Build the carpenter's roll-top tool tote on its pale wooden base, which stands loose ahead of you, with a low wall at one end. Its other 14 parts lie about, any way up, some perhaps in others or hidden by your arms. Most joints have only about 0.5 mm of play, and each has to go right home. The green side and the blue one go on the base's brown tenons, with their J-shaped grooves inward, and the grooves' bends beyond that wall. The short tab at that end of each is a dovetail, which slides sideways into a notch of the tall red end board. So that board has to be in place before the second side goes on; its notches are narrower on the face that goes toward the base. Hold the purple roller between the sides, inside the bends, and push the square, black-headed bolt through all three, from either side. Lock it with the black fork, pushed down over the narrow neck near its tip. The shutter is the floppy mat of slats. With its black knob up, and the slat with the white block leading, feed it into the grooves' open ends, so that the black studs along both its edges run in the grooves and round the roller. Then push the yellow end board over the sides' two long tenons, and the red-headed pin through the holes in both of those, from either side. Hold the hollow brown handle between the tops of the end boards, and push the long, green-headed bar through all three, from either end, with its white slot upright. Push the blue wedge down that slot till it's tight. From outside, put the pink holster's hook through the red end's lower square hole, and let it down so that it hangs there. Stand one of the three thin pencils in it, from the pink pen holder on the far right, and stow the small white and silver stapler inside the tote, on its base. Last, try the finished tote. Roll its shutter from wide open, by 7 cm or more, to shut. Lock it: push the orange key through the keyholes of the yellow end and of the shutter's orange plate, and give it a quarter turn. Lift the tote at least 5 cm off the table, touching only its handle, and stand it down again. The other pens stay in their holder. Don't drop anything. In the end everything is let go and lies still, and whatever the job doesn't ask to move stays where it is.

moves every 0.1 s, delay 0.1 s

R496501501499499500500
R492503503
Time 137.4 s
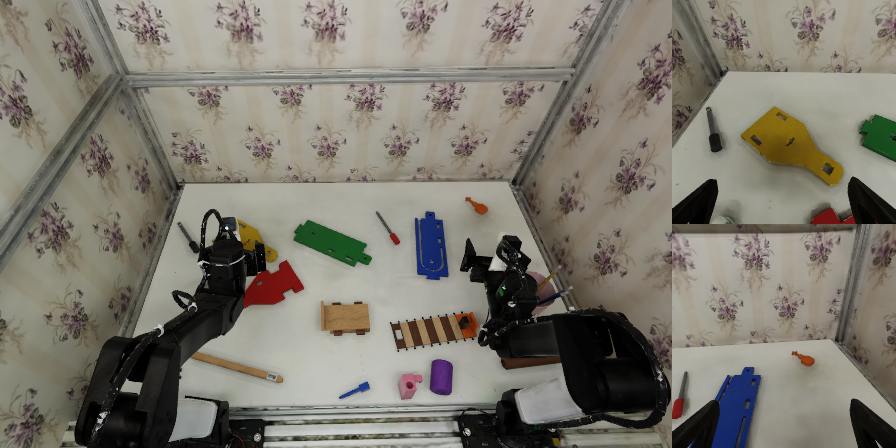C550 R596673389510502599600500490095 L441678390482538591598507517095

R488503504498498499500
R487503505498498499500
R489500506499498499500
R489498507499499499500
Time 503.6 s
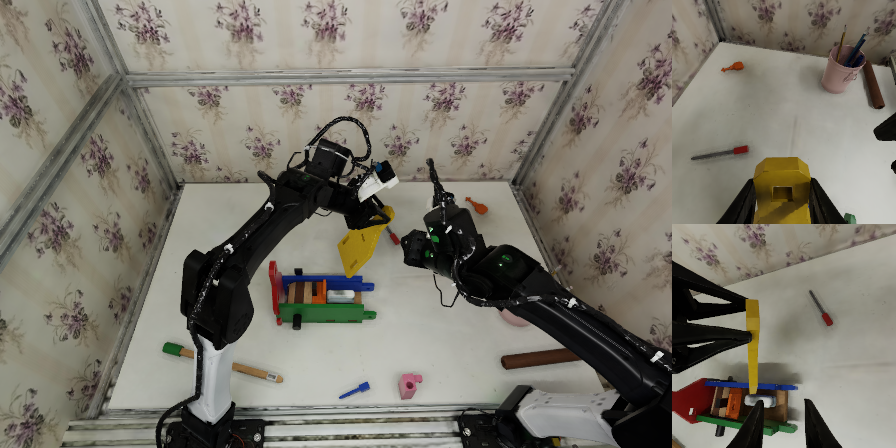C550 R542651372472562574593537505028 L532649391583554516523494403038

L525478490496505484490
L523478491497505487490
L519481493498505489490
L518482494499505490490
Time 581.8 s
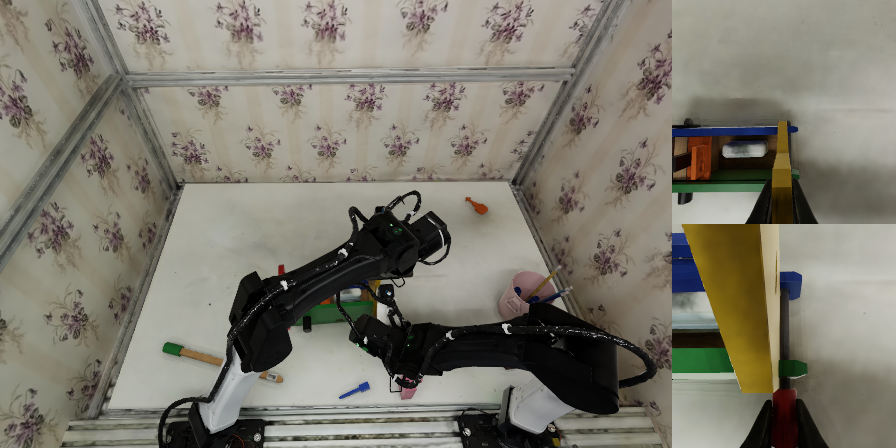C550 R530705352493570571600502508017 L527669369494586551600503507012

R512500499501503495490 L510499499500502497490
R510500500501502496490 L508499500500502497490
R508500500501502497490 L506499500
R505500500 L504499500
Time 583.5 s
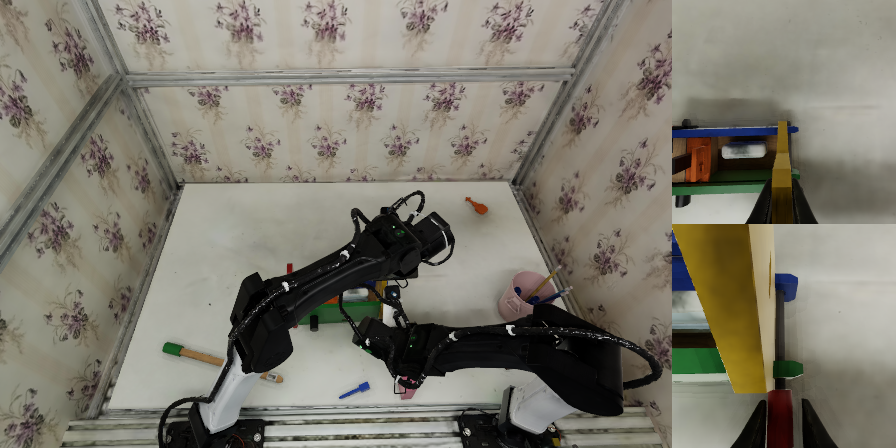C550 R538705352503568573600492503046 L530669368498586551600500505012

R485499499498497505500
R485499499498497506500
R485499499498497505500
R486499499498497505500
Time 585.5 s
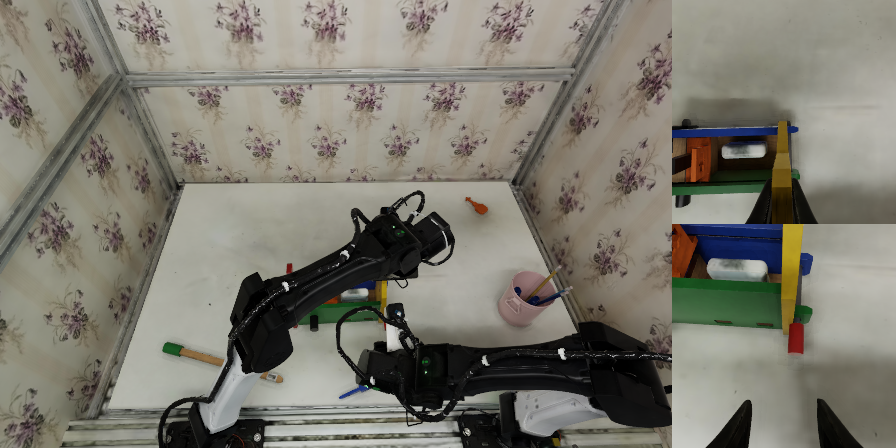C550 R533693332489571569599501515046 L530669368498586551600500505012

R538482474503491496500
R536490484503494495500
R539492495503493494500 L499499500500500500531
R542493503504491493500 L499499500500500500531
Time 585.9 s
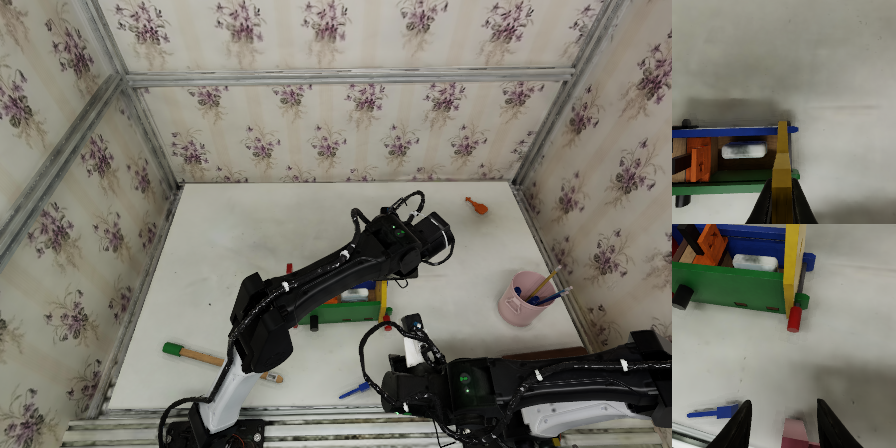C550 R539687325479571568597505525046 L530669368498587550600499504019

R546491512504487493500 L499498501501499500523
R544491518503485494500 L500493505504499500500
R538496522502485492500 L501484502505499499508
R528501518501483490500 L501476497505499499508
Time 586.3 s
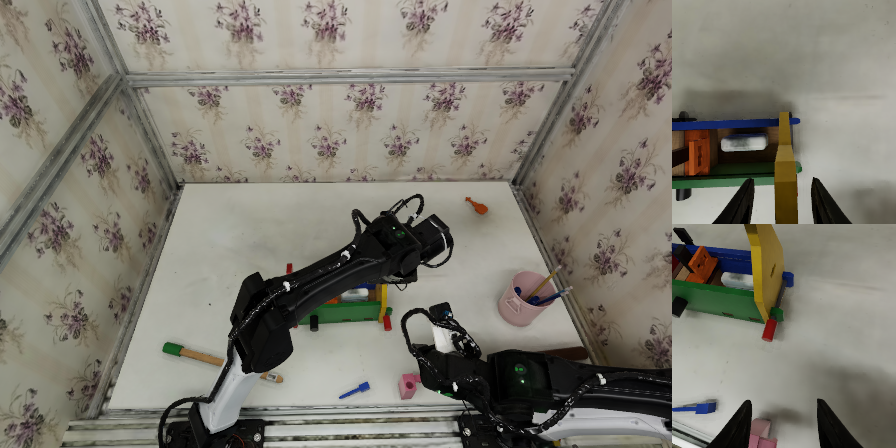C550 R551681330473567569595508530046 L530671366498588547600500504043

R518502516500481491500 L501468492505499499505
R511503514500480492500 L501464488504499499500
R508500514500481495500 L504469485505503500500
R505498514501480497500 L506476485506507500500
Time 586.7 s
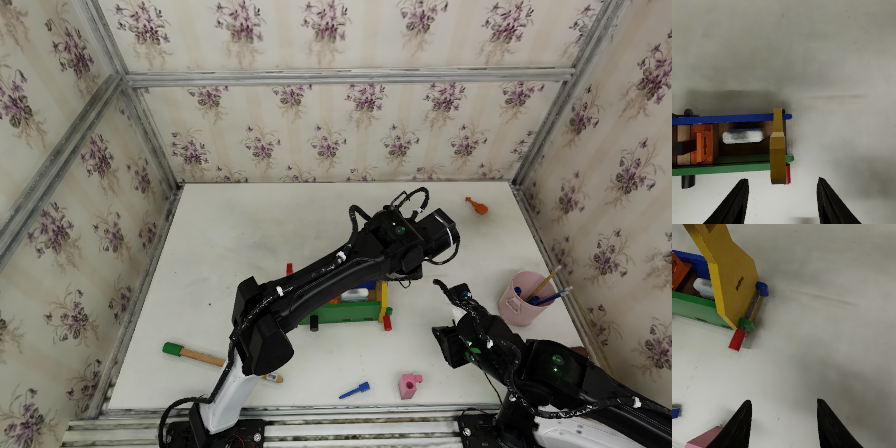C550 R562680339473569567593502536046 L532660363503587550600496502050

R504495514501481499500 L510486482507512500500
R504491514502481500500 L514485479509516498500
R496491507503483501500 L517480477511520493500
R489489502504484501500 L521475477513523489500
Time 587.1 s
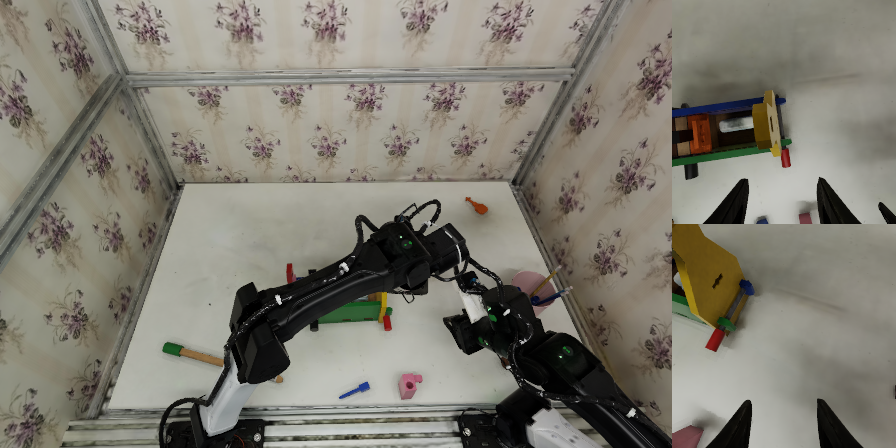C550 R568680344471572563591501540046 L534663355504587549600501490050

R485489499505487502500 L522477478514524487500
R488490500504491502500 L524481478514525486500
R491491501504494502500 L524487477513525485500
R493491501504495502500 L524490477512526485500
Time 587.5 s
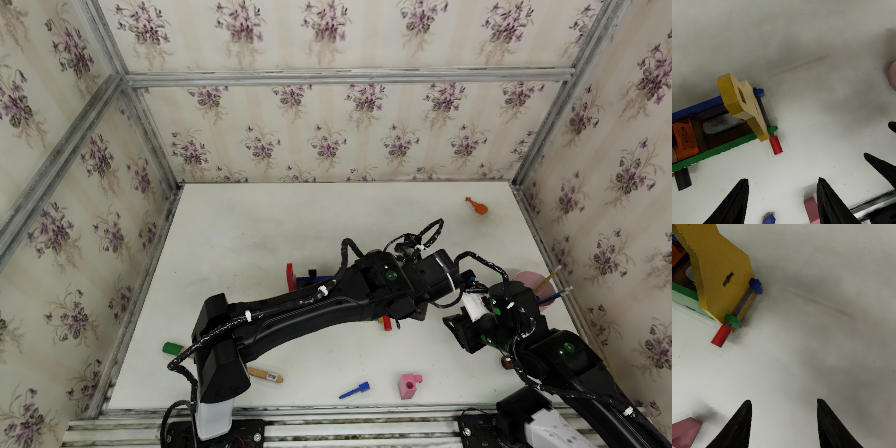C550 R567680344466572561588500548046 L536663346520583552594498467050

R495492501503497502500 L522490476512526484500
R497494501502498502500 L521488476512526483500
R498496501 L519489475512526482500
R500498501 L518489475512527482500
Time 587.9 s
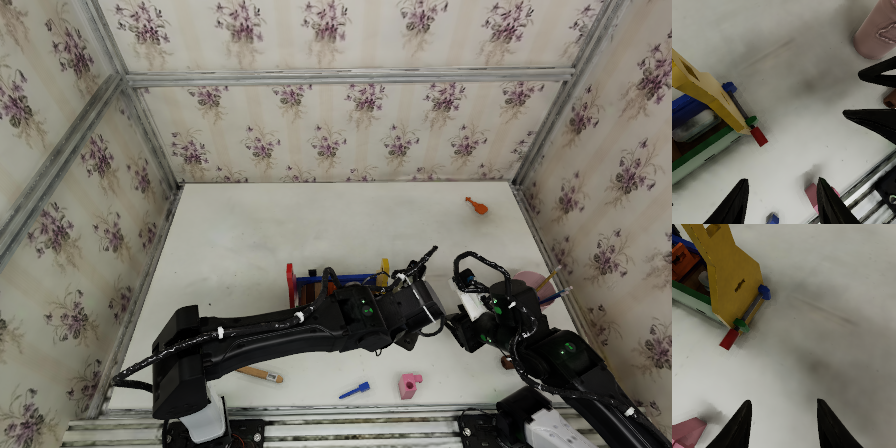C550 R565678344463570561586501552046 L536669336537579549583495445050

L515490475512527482500
L514490474512527482500
L511491474512527482500
L510491473512528481500
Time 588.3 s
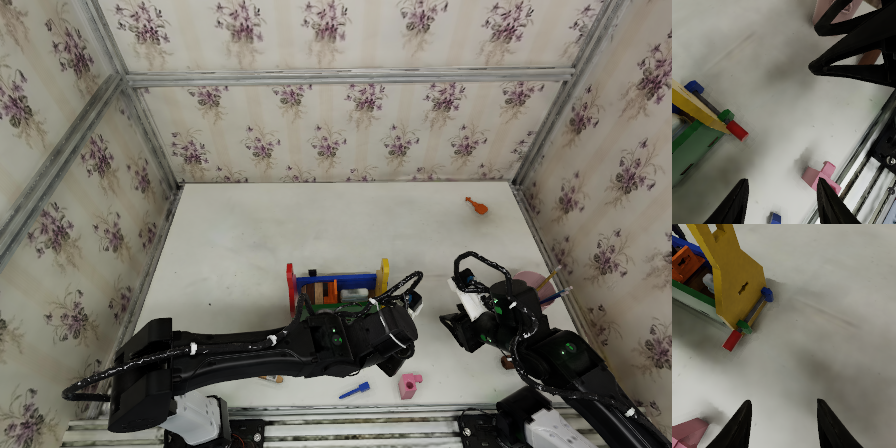C550 R564677344462569561585501553046 L534676327554573542566493425050

L507493475512528481500
L506493476512528481500
L505494477512528481500
L506492480512526481500
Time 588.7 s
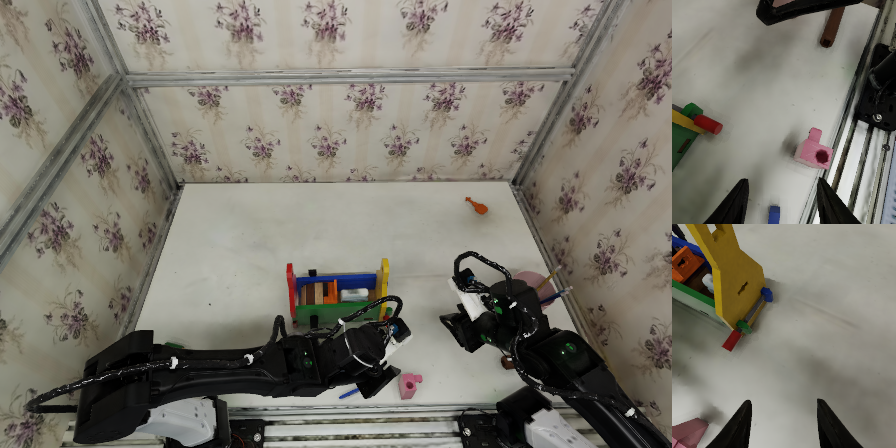C550 R565677344462569561585501552046 L530685318569567527542494409050

L509485487510520482500
L511483492510518483500
L512482494509516483500
L509486495509515484500
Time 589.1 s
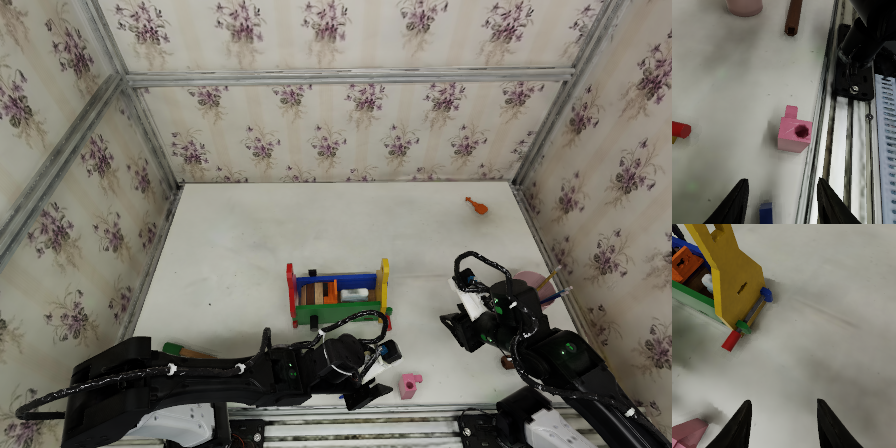C550 R565677344462569561585501552046 L528690314577562518526496404050

L509484497507511486500
L513482499507508487500
L517481501506506487500
L516486503505505489500
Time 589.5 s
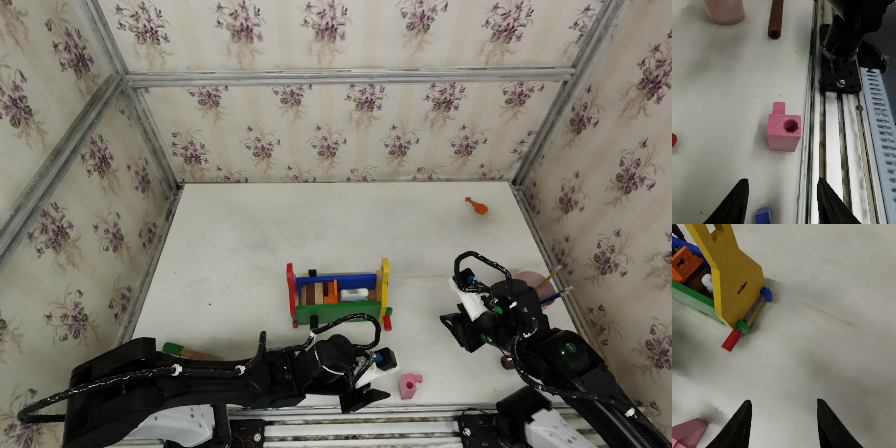C550 R565677344462569561585501552046 L528691312581557512517497401050

L514491503504504491500
L513491503504504491500
L514490503504504491500
L512488504504503491500
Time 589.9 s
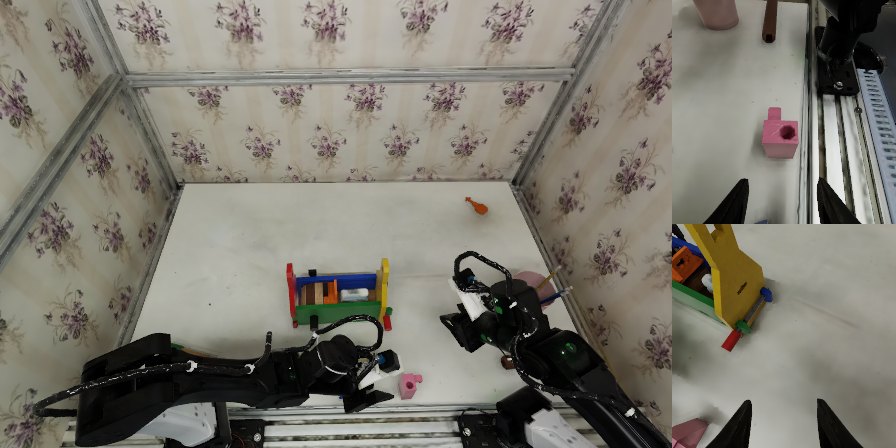C550 R565677344462569561585501552046 L530694312582556509513498401050

L510486504504502491500
L509484504504501491500
L508484504504501492500
L508485504504501493500
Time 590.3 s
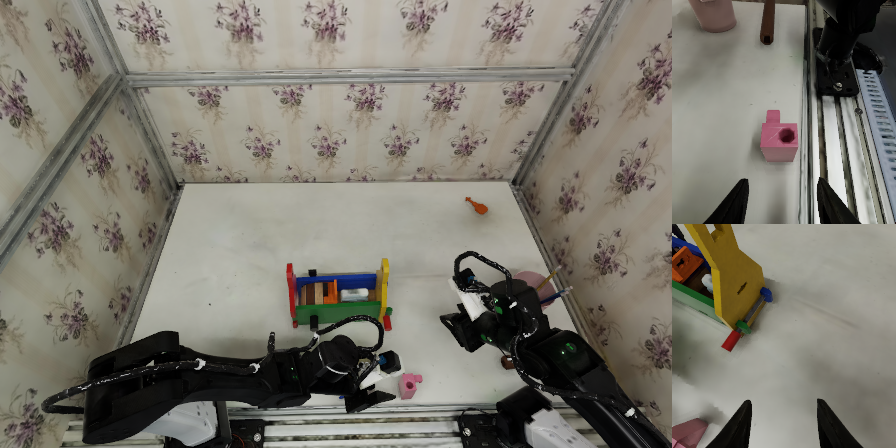C550 R565677344462569561585501552046 L531694312583555509512498401050

L507486503504501493500
L507487503503501494500
L505489502502501495500
L503493502501500497500
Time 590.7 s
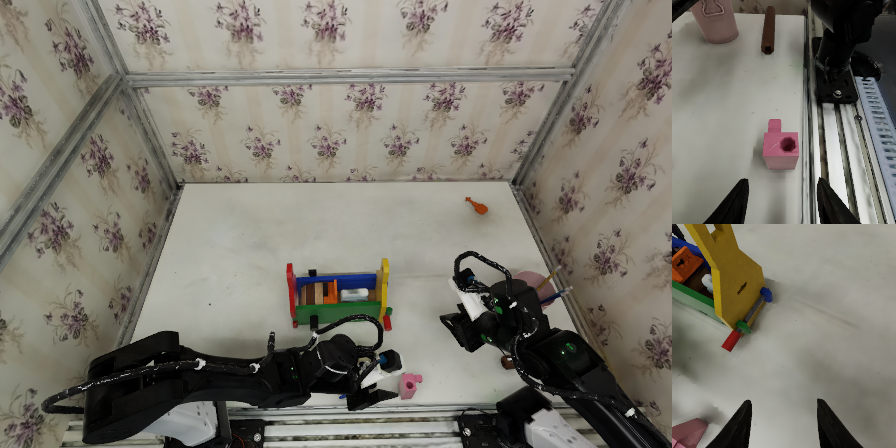C550 R565677344462569561585501552046 L532691312586551510511500401050

L502495501
L501497500
hold
hold
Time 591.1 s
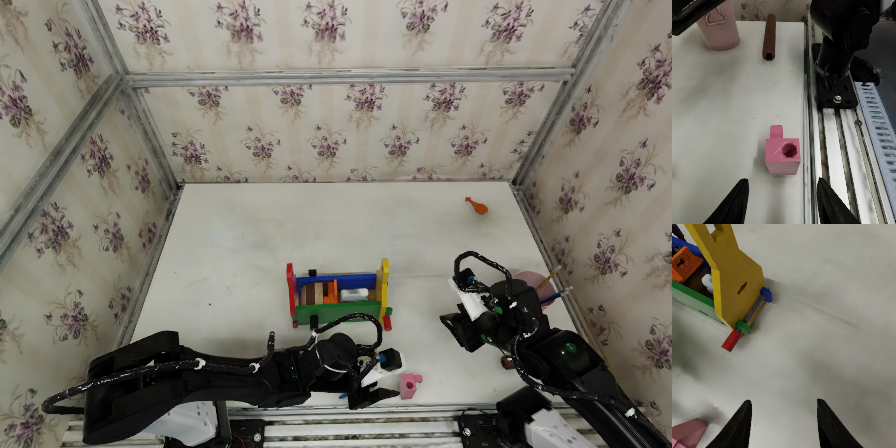C550 R565677344462569561585501552046 L533690313586550510511500401050

L507505499
L514512499
L518517500
L520516501
L522508502501499497500
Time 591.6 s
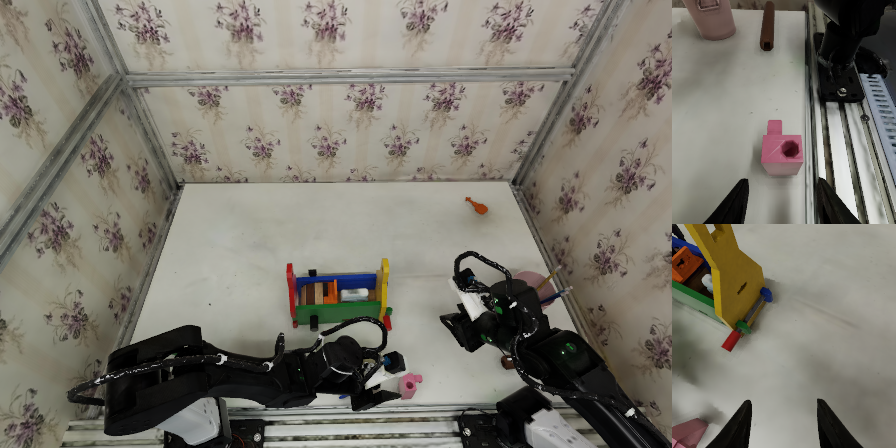C550 R565677344462569561585501552046 L535697313585553509511500401050

L523503503501499495500
L520502503501499496500
L516502502501499496500
L512499501500499497500
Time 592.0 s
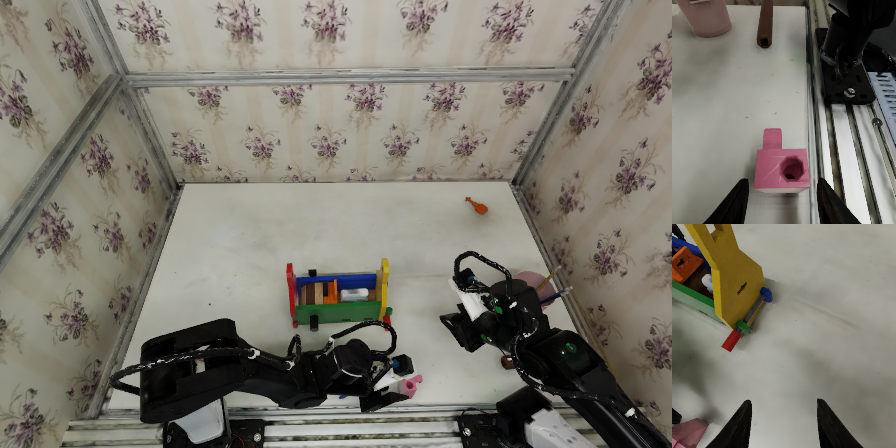C550 R565677344462569561585501552046 L540701314585551509510500401050

L509498500
L507497500
L506497500
L505499499
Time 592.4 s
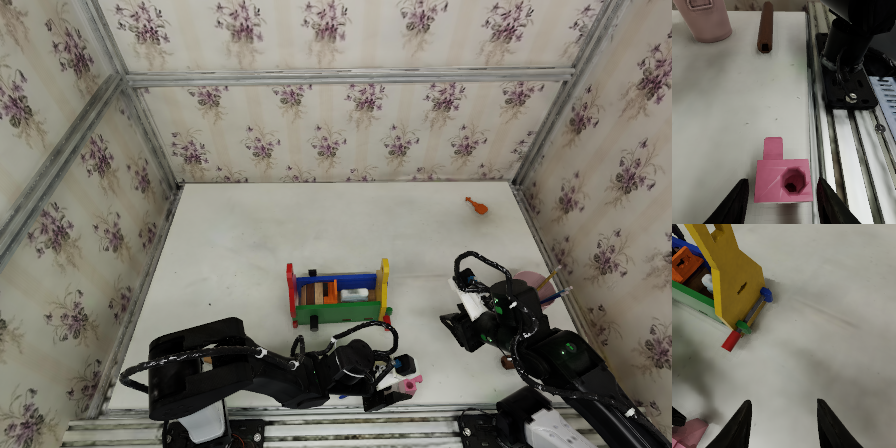C550 R565677344462569561585501552046 L541700314586550509510501401050

L505500499
L503501500
L502501500
L500500501500499500471
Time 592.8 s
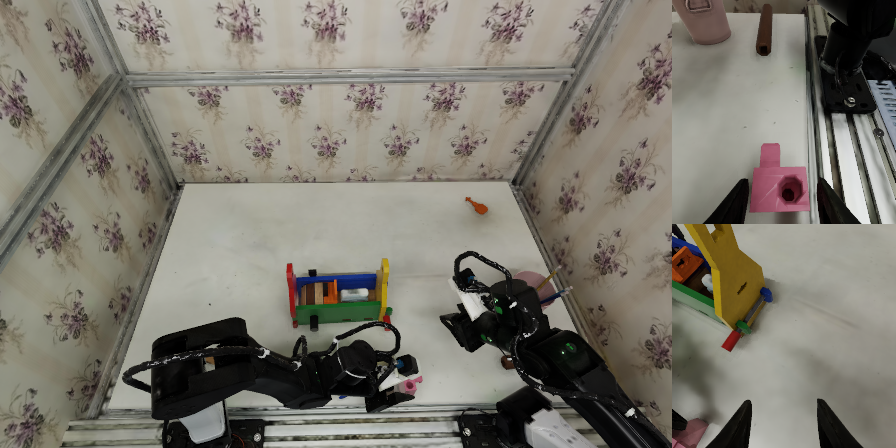C550 R565677344462569561585501552046 L542700313586549509510500401050

L500500500500499500471
L500500500500500500485
L500500500500500500488
L500500500500500500488
